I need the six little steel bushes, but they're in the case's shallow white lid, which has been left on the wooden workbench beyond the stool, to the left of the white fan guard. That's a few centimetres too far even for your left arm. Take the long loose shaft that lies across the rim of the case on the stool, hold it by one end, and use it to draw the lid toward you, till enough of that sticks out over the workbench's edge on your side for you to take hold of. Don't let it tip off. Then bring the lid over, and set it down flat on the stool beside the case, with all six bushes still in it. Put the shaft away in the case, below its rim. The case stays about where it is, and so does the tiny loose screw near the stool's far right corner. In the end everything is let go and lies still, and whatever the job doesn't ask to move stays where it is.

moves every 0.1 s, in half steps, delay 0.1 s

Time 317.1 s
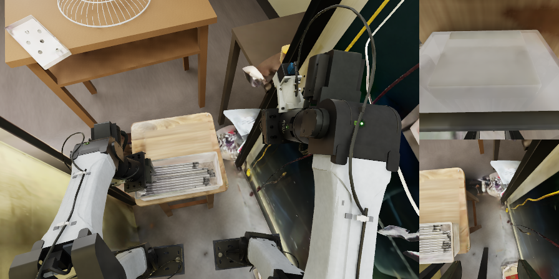C566 R539610312493587549599502510050 L463668293537592507485499599024

L499504496
hold
hold
hold
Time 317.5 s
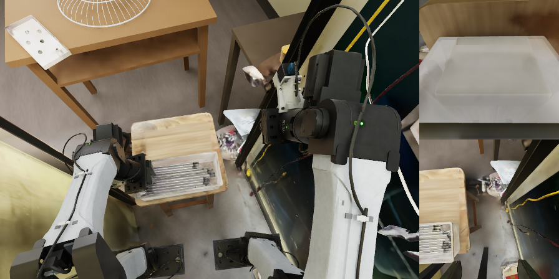C566 R539610312493587549599502510050 L463669292536593506484500599024

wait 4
L498486501
L498476501
L492448509
L486422520505498503500
L470412551516498510532
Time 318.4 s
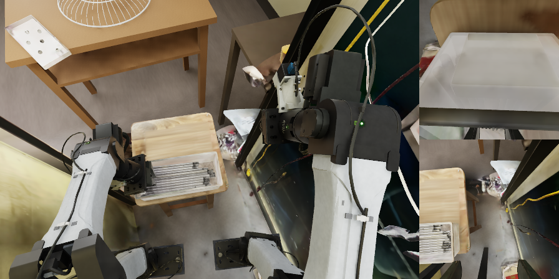C566 R539610312493587549599502510050 L464666291537593503484503599024

L458416567522496513532
L448440575520492517515
L443464575518490519500
L442484573514490520500
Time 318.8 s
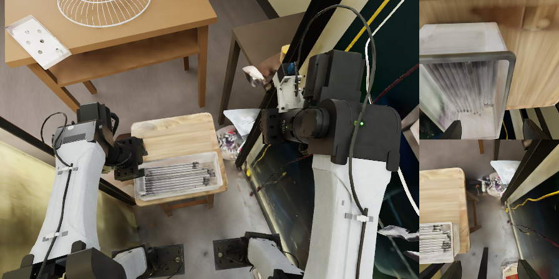C566 R539610312493587549599502510050 L459654301531594514483491598056

L437486577514488520500
L435484581517486520500
L432484581517486520500
L450488556510488515500
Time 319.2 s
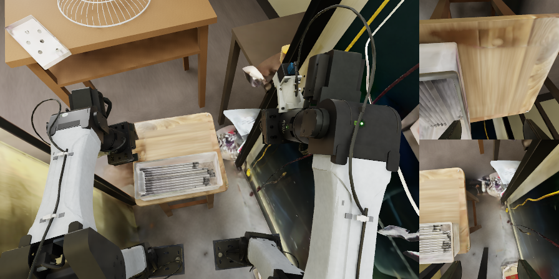C566 R539610312493587549599502510050 L451652313521595524480480596056

L447486555510488515500
L442484565514488517500
L433480578518486519500
L446486554512488514500
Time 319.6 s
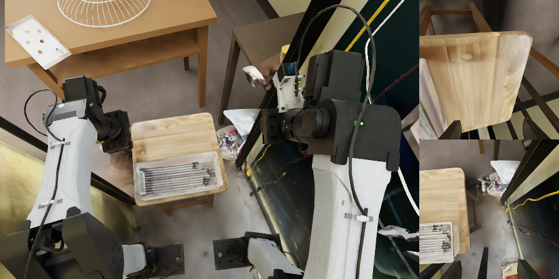C566 R539610312493587549599502510050 L445651323512594532478471593056

L445486552512486514500
L438482563513486515500
L428478576516484518500
L442484555512486514500
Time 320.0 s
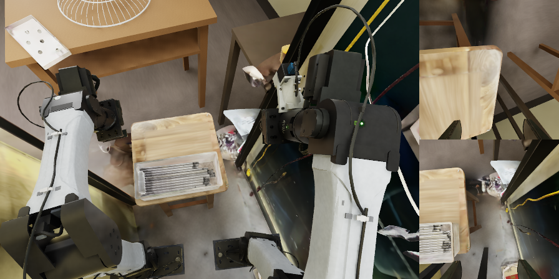C566 R539610312493587549599502510050 L438649332504592539475463589056

L441486550512486514500
L434482558514484517500
L425480572517482520500
L441486550510486515500
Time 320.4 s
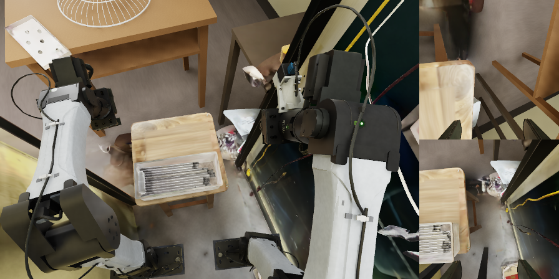C566 R539610312493587549599502510050 L431647341495588547473454584056

L438486547510484512500
L430482557514484514500
L419478569518480519500
L437488546512484514500
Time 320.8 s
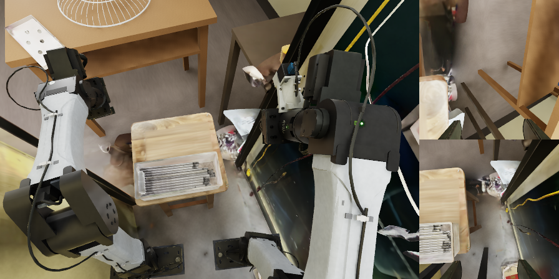C566 R539610312493587549599502510050 L423645350486584553471445579056

L435490544512484514500
L426484552513482515500
L415480564517478517500
L433488544512482514500
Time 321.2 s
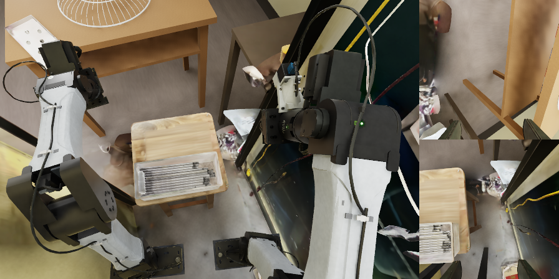C566 R539610312493587549599502510050 L415643359477578558470437572056

L430492541512482514500
L422488548516480515500
L410484558520476517500
L430494535510480512500
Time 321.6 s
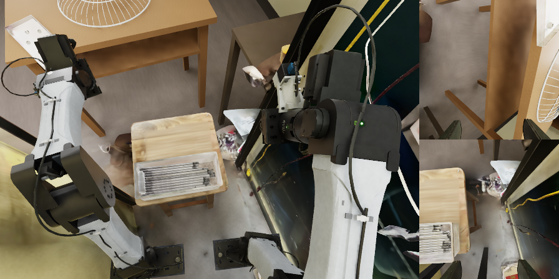C566 R539610312493587549599502510050 L407642367467570563470429563056

L428496532510480512500
L420490542516478515500
L408490549520476517500
L403500543519472516500
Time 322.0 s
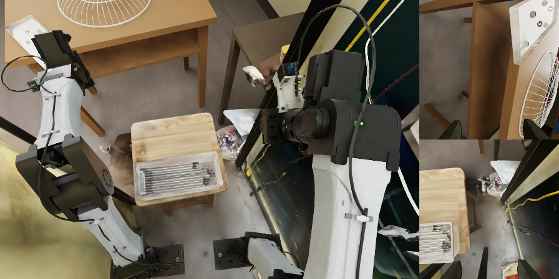C566 R539610312493587549599502510050 L398640375457562566470421554056

L406504538517472514500
L411502531516474513500
L430500520512480511500
L439498515511482509500
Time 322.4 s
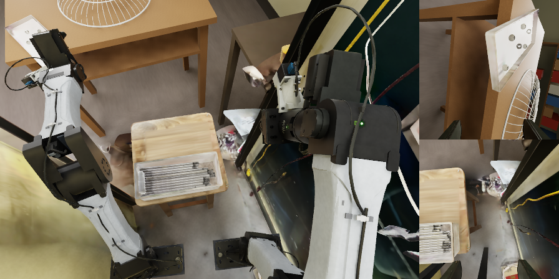C566 R539610312493587549599502510050 L387641382446552566469415542056

L444496514511482509500
L445498513511484509500
L450504509508486506500
L451506505505486506500
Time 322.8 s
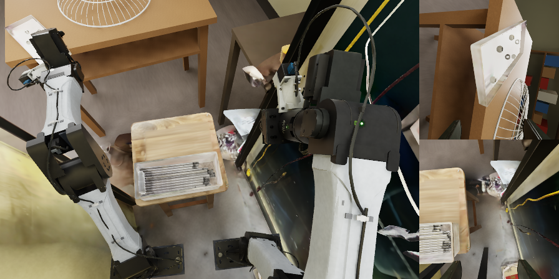C566 R539610312493587549599502510050 L382641385440546565470411535056

L455502506505488506500
L457500505507488505500
L459500504507488505500
L459502504507488505500
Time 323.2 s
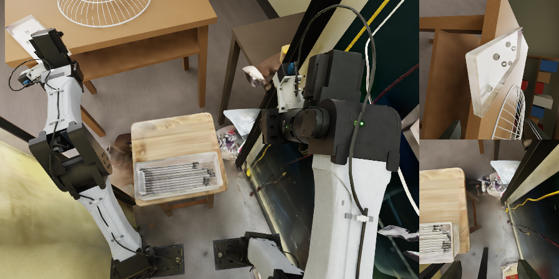C566 R539610312493587549599502510050 L378641386436543564471410532056

L463504503505490506500
L467506499503492503500
L472506498500494503500
L473504496
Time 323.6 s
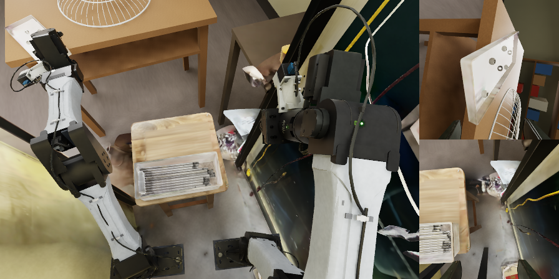C566 R539610312493587549599502510050 L376641387434541564471409529056

L475504498
L476506497
L480508496
L489506496
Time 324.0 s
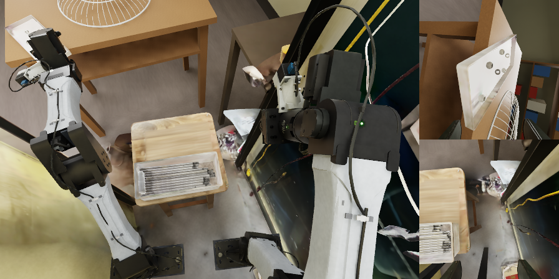C566 R539610312493587549599502510050 L374641387433540563471408527056

L496502501
hold
hold
hold
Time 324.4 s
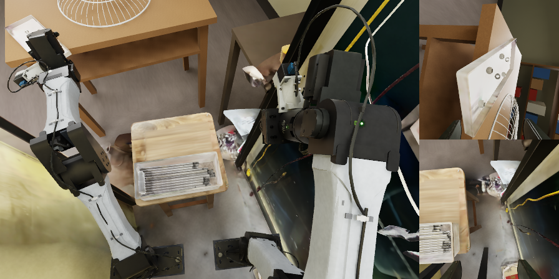C566 R539610312493587549599502510050 L373641387432539562471408527056

hold
hold
hold
L498508504
L492514506
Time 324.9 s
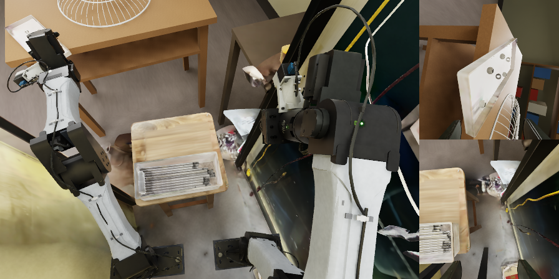C566 R539610312493587549599502510050 L373641387432540562471408528056

L485528513
L477538517
L481530511
L481528508
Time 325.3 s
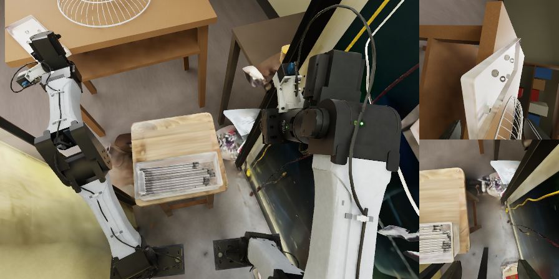C566 R539610312493587549599502510050 L371646389432540562472408528056

L483516511
L485510513
L488516510
L489518509
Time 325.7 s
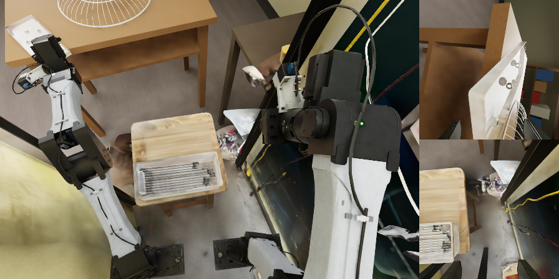C566 R539610312493587549599502510050 L368649391431540561472408528056

L492516509
L492514509
L492512509
L492512509
